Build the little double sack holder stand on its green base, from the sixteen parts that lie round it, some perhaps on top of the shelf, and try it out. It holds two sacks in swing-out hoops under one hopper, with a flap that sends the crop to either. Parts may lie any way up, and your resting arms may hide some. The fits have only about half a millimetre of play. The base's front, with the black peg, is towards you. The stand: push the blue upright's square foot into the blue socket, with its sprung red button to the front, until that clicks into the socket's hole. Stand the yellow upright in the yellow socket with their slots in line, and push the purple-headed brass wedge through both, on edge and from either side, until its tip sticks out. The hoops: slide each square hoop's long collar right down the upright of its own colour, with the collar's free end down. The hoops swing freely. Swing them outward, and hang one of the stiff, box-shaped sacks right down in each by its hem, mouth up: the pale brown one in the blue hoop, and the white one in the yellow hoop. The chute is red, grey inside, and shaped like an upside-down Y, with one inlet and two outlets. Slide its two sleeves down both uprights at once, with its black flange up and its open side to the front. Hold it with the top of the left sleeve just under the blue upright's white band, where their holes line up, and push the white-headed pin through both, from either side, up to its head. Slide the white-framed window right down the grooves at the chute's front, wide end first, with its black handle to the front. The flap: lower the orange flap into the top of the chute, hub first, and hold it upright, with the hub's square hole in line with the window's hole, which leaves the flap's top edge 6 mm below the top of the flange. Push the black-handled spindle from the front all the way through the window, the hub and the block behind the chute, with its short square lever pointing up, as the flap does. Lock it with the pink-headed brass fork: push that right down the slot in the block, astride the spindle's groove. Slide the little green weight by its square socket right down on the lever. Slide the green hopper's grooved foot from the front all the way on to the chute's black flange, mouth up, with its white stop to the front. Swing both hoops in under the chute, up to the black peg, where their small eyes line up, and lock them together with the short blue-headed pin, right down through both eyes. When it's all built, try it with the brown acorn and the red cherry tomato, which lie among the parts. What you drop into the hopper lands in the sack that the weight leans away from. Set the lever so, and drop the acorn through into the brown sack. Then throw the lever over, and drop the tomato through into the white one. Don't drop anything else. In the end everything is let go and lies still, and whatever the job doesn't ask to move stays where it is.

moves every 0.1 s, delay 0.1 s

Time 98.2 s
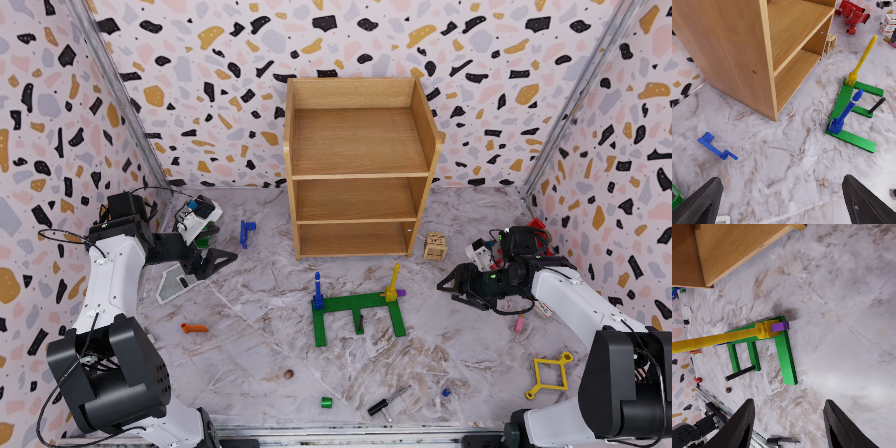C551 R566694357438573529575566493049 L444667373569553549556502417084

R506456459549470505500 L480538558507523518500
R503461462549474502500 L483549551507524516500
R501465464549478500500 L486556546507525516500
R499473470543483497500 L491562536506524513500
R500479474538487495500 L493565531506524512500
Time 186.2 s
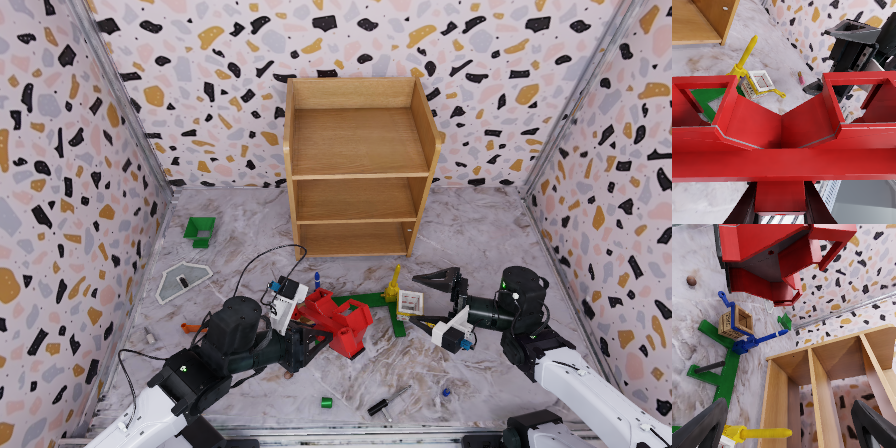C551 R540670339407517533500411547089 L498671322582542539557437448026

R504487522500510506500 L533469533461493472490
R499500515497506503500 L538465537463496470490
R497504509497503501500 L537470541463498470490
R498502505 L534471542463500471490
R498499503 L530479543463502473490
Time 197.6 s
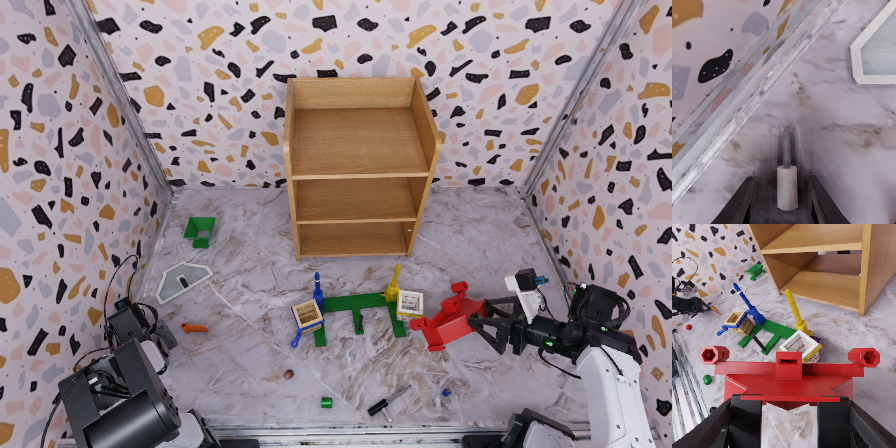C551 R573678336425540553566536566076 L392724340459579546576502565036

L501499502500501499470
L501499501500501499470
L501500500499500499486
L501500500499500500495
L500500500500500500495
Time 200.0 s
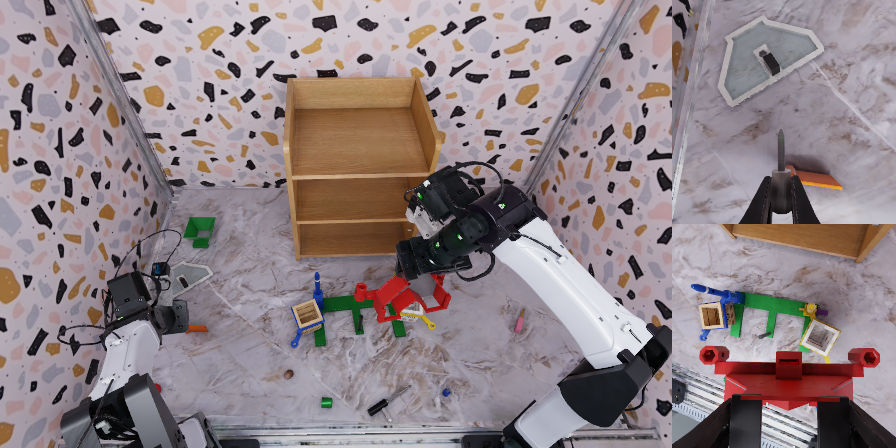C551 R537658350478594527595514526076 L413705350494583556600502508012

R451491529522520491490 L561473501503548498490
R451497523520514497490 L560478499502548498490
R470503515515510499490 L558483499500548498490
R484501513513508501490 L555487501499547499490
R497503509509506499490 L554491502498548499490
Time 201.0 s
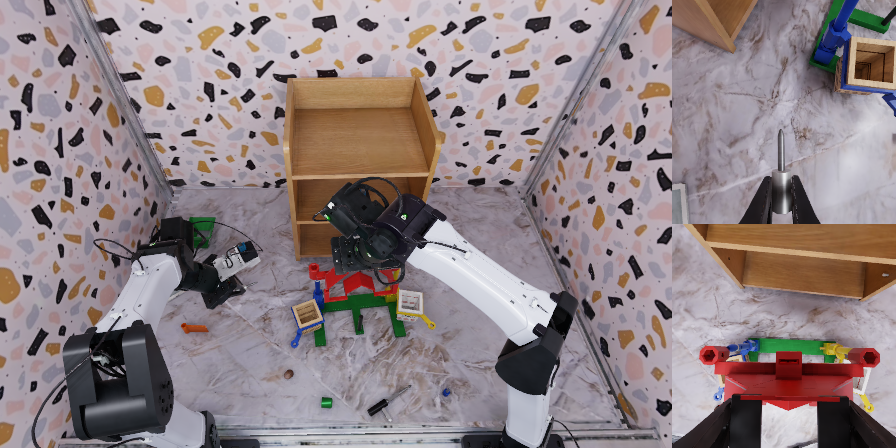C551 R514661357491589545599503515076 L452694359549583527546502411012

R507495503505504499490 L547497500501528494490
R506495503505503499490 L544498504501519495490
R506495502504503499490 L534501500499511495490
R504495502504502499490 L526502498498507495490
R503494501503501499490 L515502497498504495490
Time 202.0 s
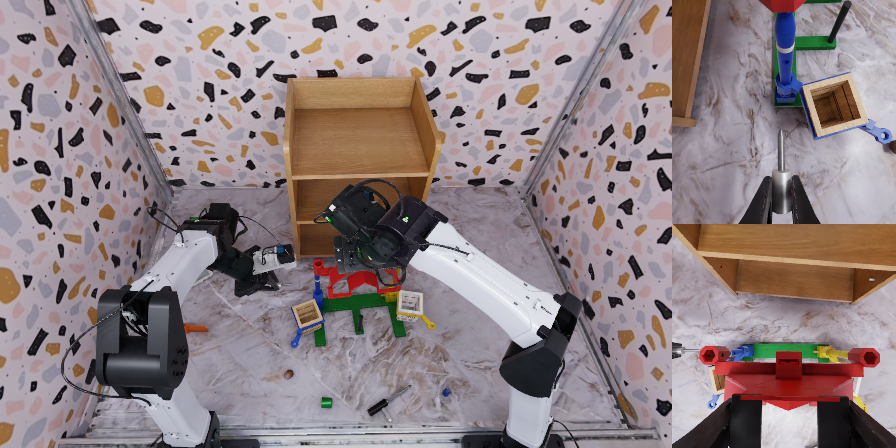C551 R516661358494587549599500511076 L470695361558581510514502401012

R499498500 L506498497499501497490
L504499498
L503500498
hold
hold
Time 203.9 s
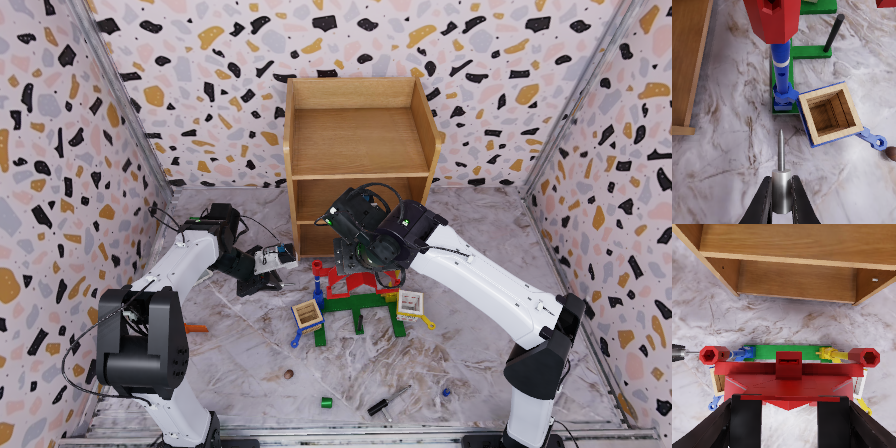C551 R515662358493586550599501512076 L471694361560579509513502401012

R500500501
R499501501
R500502501
R500504501
R500505501
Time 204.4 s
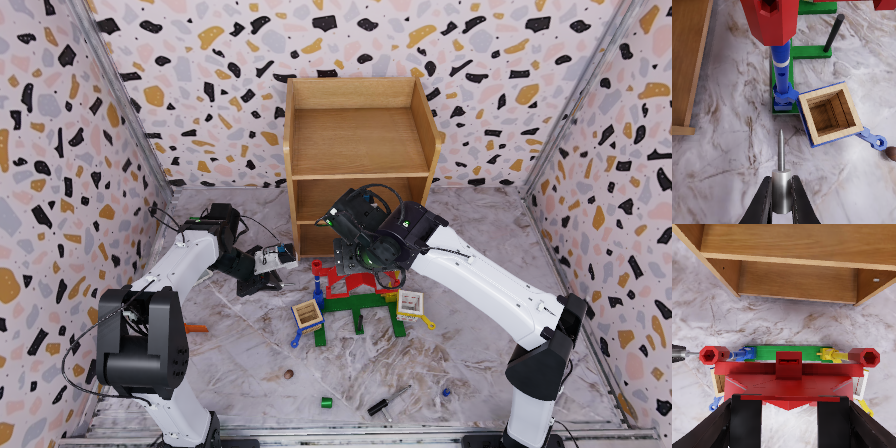C551 R515662358493586550599502512076 L471694361560579509513502401012

R499506501
R499507501
R499507501
R499505502
R498505502
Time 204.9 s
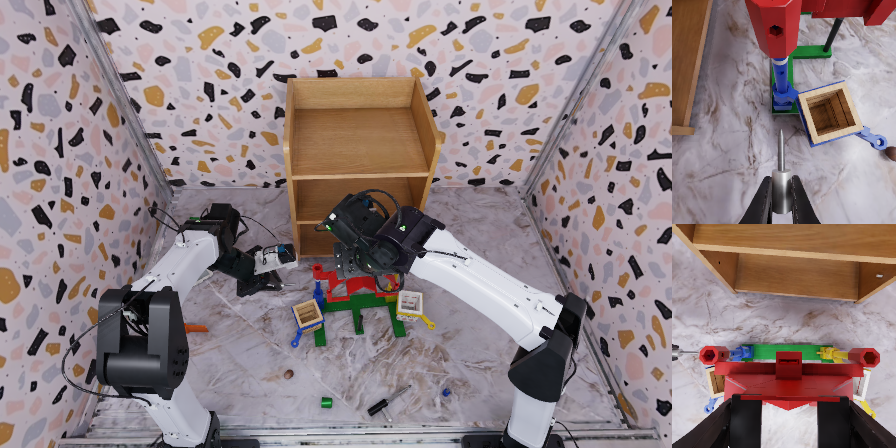C551 R515665358493586550599501512076 L471694361560579509513502401012

R498506502
R499506502
R499506502
R498506502
R499506502
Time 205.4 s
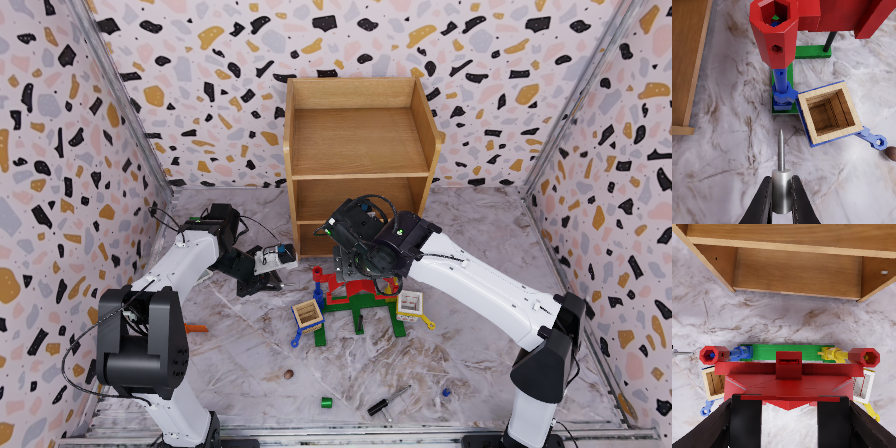C551 R515668358493586550599501512076 L471695361560579509513502401012

R498506502
R499507502
R499505502
R499506501
R498506502
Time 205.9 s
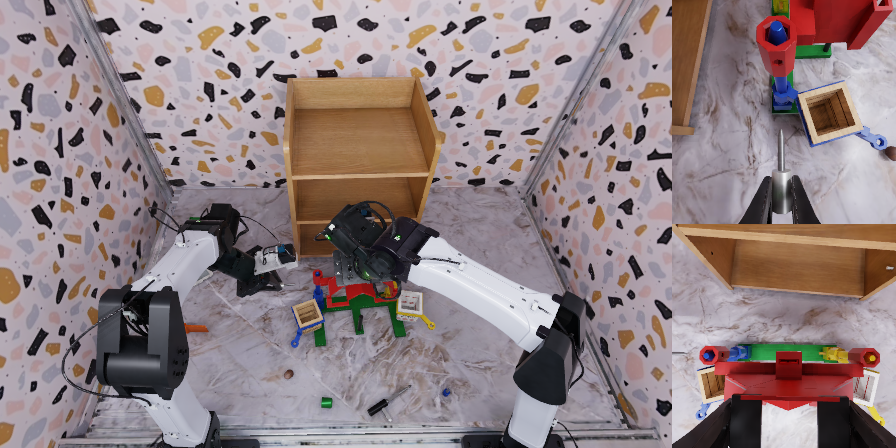C551 R515671358493586550599501512076 L471695361560579509513502401012

R498506502
R498506502
R499507502
R499505502
R499505502
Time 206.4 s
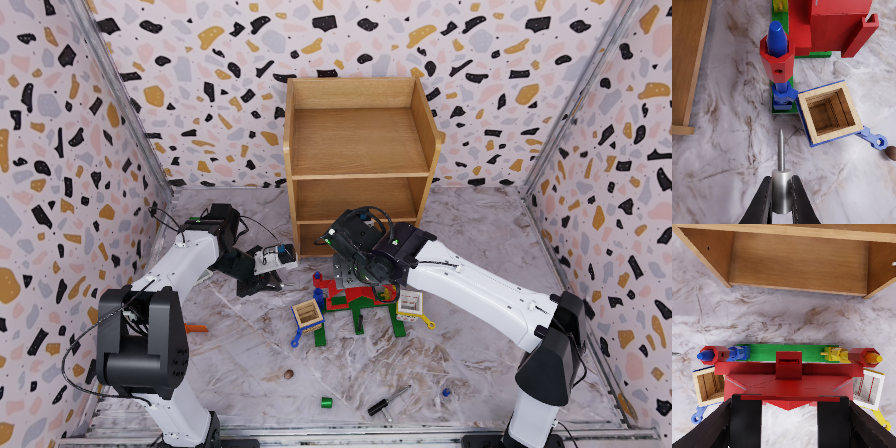C551 R515675358493586550599501512076 L471695361560579509513502401012

R498505502502500502490
R500506501501500501490
R501506500500500500490
R500503501
hold
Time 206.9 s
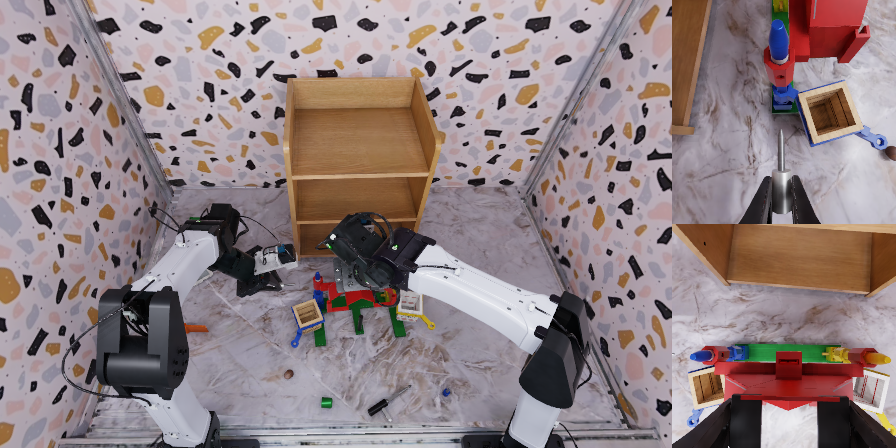C551 R515677358493586550599501512076 L471695361560579509513502401012

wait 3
L499501501
L498502501500499502490
L501501501
L503501501
L505500501
L505500502
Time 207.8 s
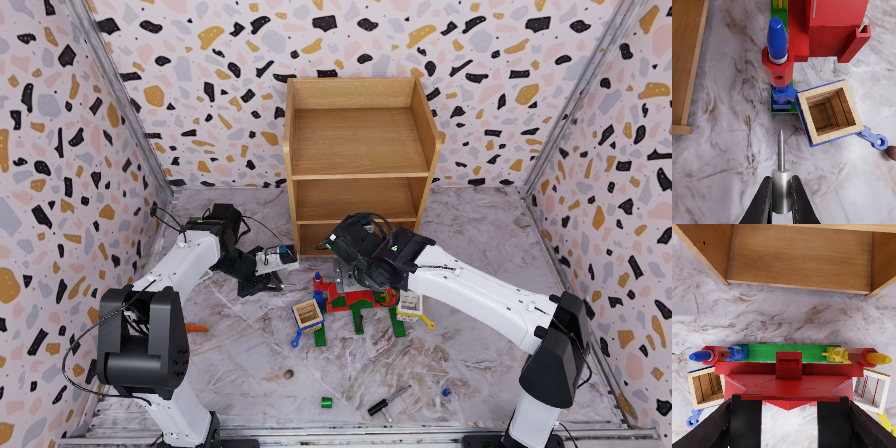C551 R515677358493586550599501512076 L472695361559580509513501401012

L505499502
L506499502
L507499502500499499490
L507499503
L506499503
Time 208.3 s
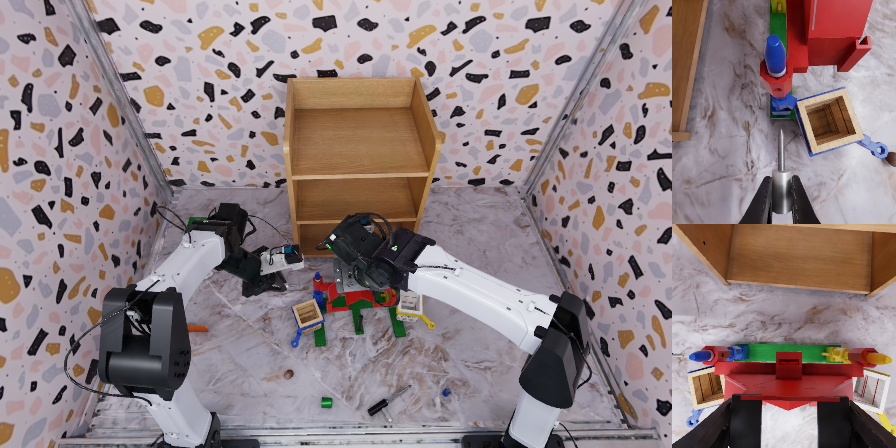C551 R515677358493586550599501512076 L474695361559580509513501401012

L507499502
L507499502
L507499502
L507499502
L507499503
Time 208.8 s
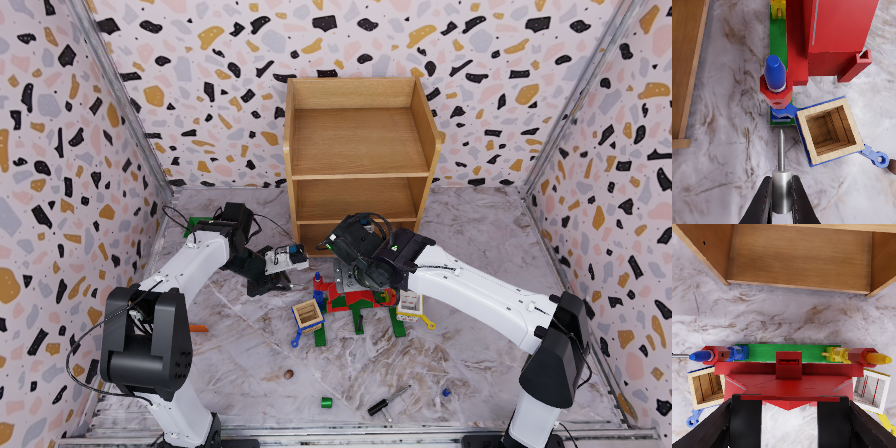C551 R515677358493586550599501512076 L477695361559580508513501401012

L507499503500499499490
L506499503
L506499504
L507498504
L506498503
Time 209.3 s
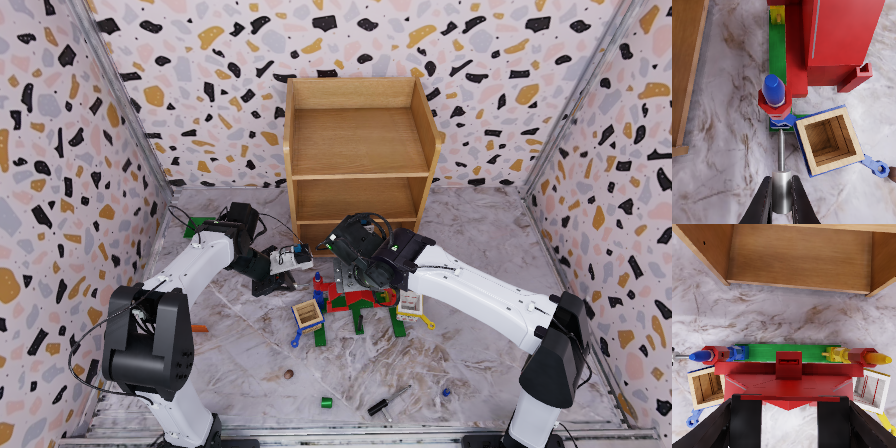C551 R515677358493586550599501512076 L479695361560580508513501401012

L505498503500500499490
L503498504
L502498504
L502496504
L502495504
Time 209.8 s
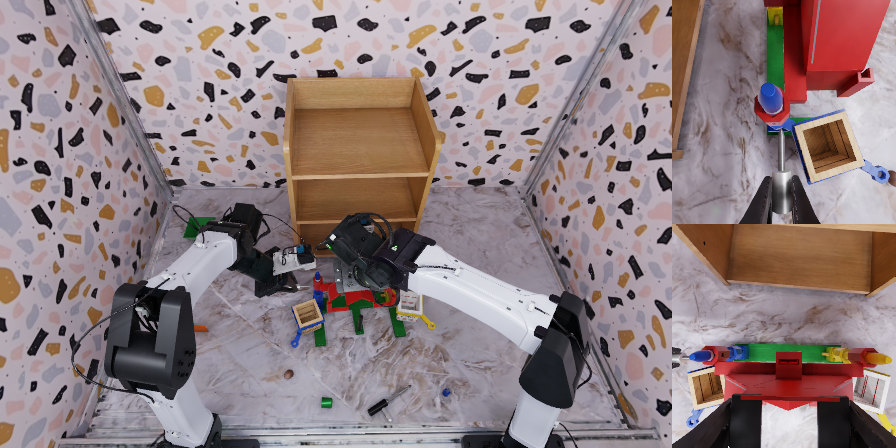C551 R515677358493586550599501512076 L480696361560580507512499401012

L502495504
L502494504
L502495504
L502495503
L501497502
L501498501
hold
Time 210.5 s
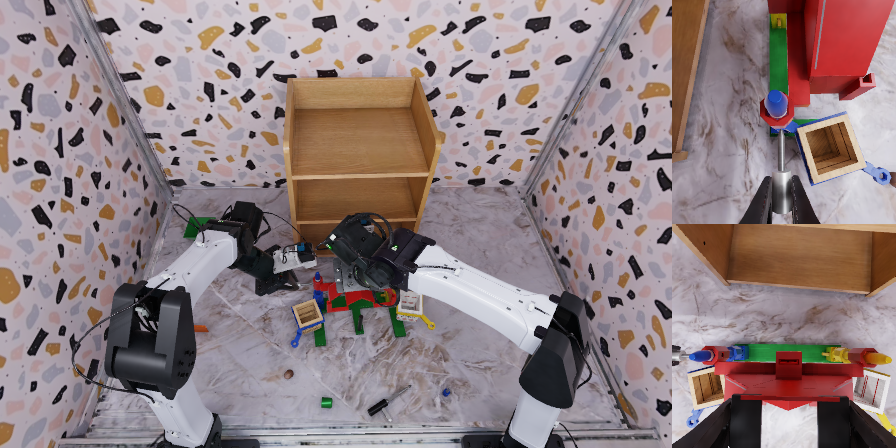C551 R515677358493586550599501512076 L481695361560580508513500401012

hold
hold
hold
L500499501
hold
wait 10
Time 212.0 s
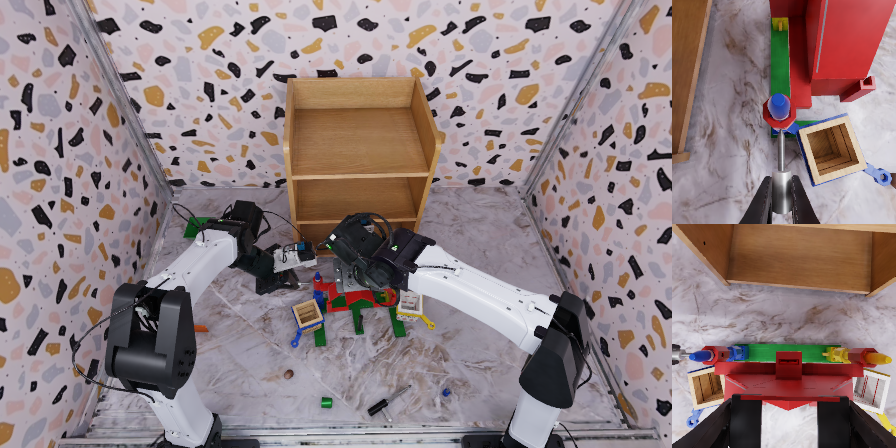C551 R515677358493586550599501512076 L481695362560580508513500401012

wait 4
L501500500
L502501500
L503501501500499500490
L505500501
L507499502500499499490
L509499502
L509499503
L508499502
L509499502
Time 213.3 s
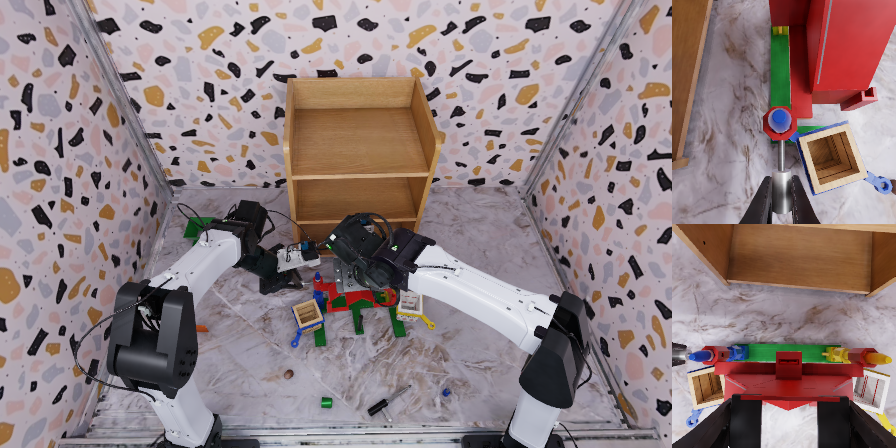C551 R515677358493586550599501512076 L483695362561579508513500401012

L509499503
L510499503
L511499503
L508499503
L506499502
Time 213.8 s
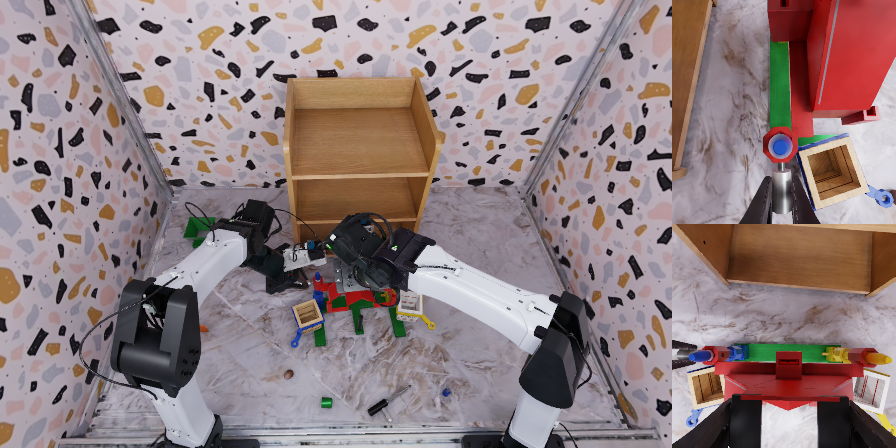C551 R515677358493586550599501512076 L487695362561579507513500401012

L504500501
L503500501
L502500501
hold
hold
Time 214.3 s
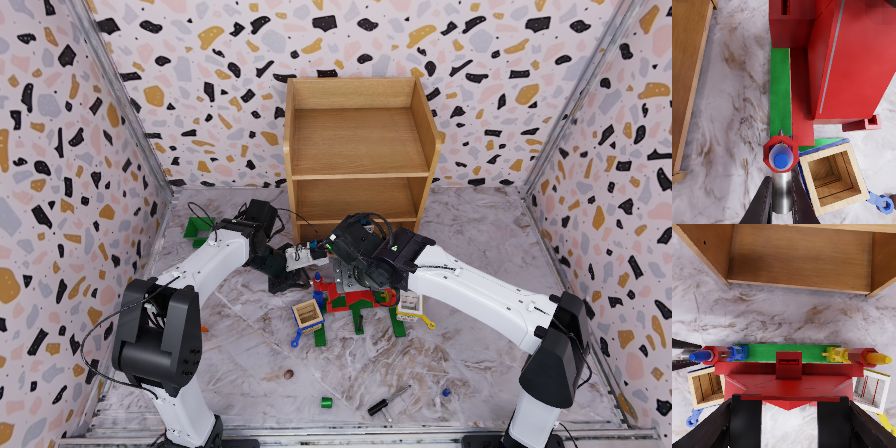C551 R515677358493586550599501512076 L488695363561579508513499401012

hold
hold
hold
hold
R500500500500500500515 L500501500501500501523
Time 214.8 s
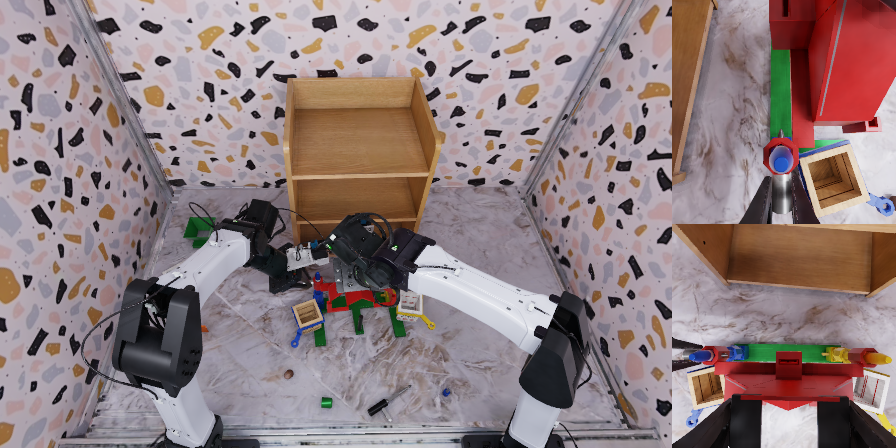C551 R515677358493586550599501512076 L488695363561579508513499401012

R500500500500500500515 L500501500501500501523
R500500500500500500512 L499501500501500501519
R501501499 L497501500
R502501498 L496501499
R502501498 L497501499
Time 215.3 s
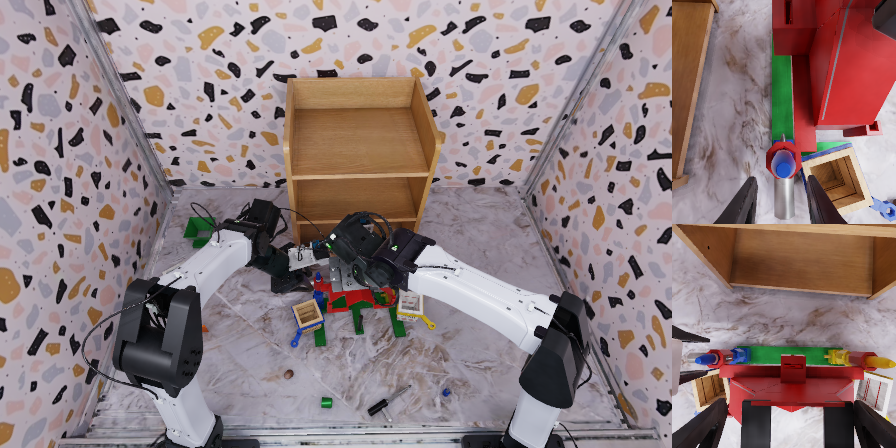C551 R515677358492586551599502512089 L489695363561579509513501401034

R505496495498501498500 L494494494498501500500
R507491493498502497500 L491487489497503498500
R510485490497501497500 L485483489498502500500
R511482487496499498500 L481477493500501500500
R519487480490495498500 L477478496505500501500
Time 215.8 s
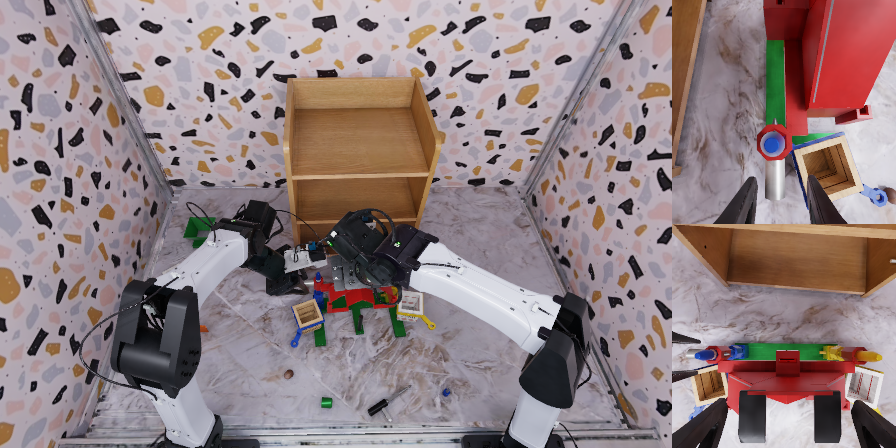C551 R516674357494586550599501511089 L486694361560580506513498401034

R527490474485492499500 L473482498509499502500
R539487468480487505500 L462493498511494506500
R549483466477484511500 L453503498512488509500
R552486469481477520500 L446515506511479512500
R548491473485471527500 L443520516512471513500
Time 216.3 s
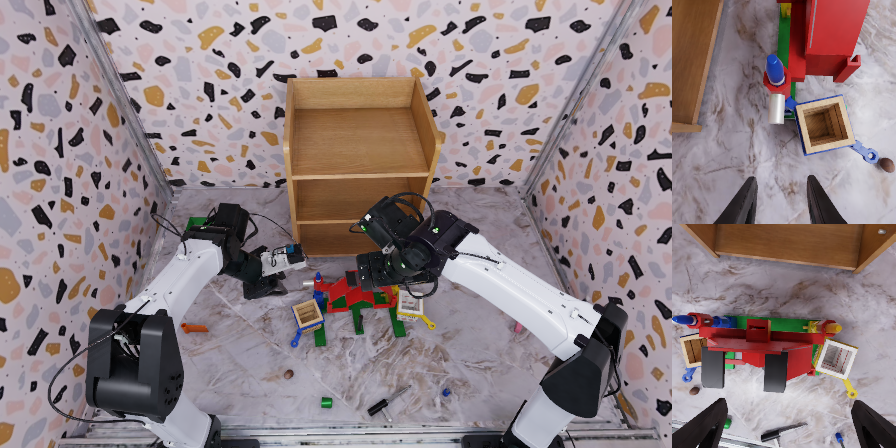C551 R530670352487593534598507517089 L472691358554582518522507403034

R544499478496466533500 L446528529510463513500
R538500484507464539500 L448533537508458511500
R533500485522465540500 L450529542509454508500
R529495486534468541500 L450524544511451506500
R524492485544473536500 L450520540513450503500
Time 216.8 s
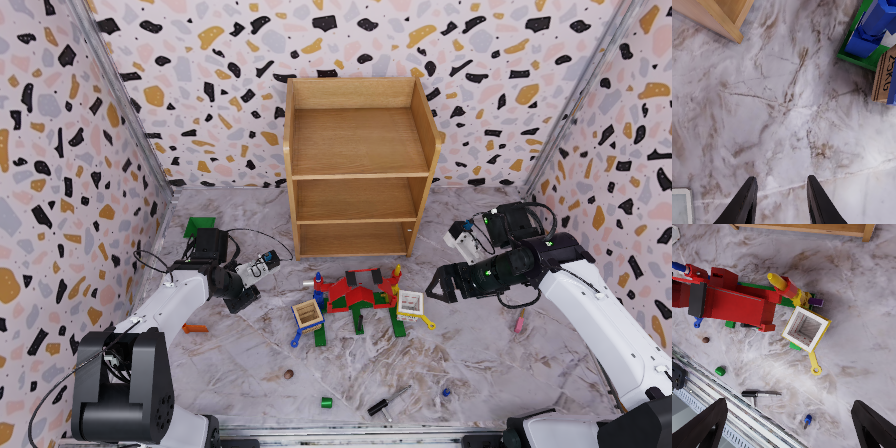C551 R559674345450583524584541535089 L454705364527587542559519422034

R521489485550478531500 L451517537515450502500
R516490486548485522500 L450511532518450500500
R513492486544491515500 L450506529520450499500
R507495488530495510500 L450501524523451497500
R502500488518497507500 L450497520525452496500
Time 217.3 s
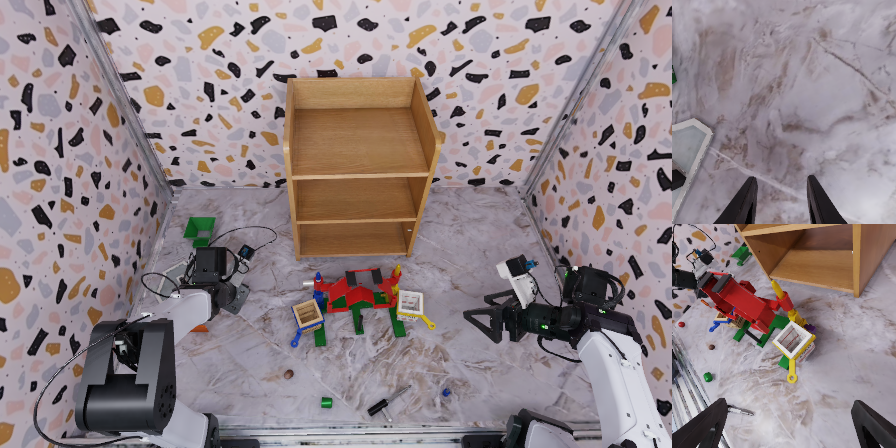C551 R574679339430550550570540559089 L438714370496581558591527468034

R496497492510496505500 L451493514527453495500
R493496494507495505500 L452489511529453494500
R492492496506495505500 L454486506531455493500
R493493496505496505500 L454483502532456493500
R493493496504497505500 L458483498532461493500
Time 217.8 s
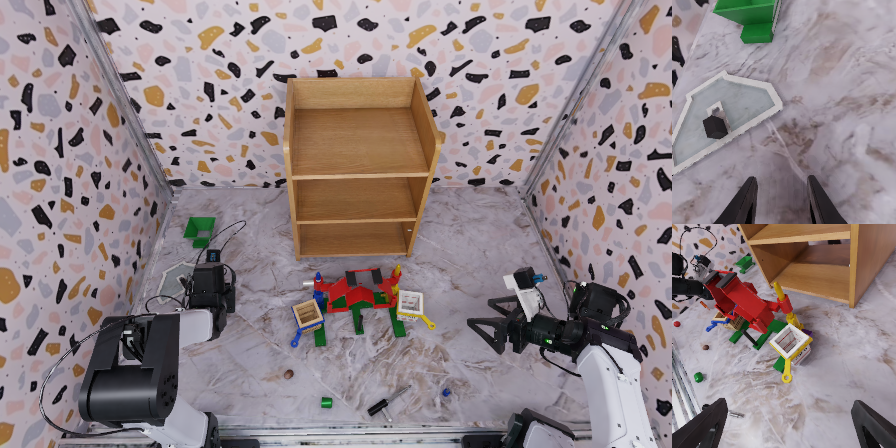C551 R575680337429545554570535563089 L423717370467567567594522525034

R493494496504497505500 L461483496531464494500
R494494497503497505500 L466484504527473495500
R496495498502498504500 L469484513524480496500
R498497499501499503500 L475491516515487498500
L482500513507491500500
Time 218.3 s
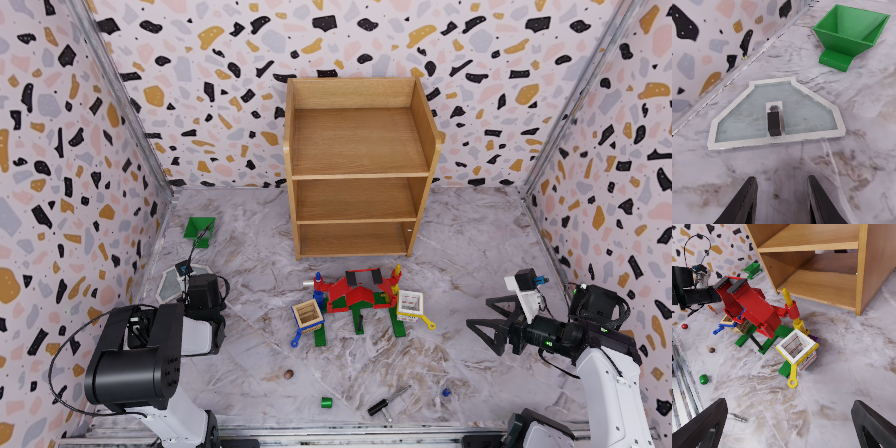C551 R573678337426540554567535566089 L413716368449553567581504558034

L489499511504494501500
L491495510504495502500
L492491508505496502500
L492491508505496502500
L492491508505497502500
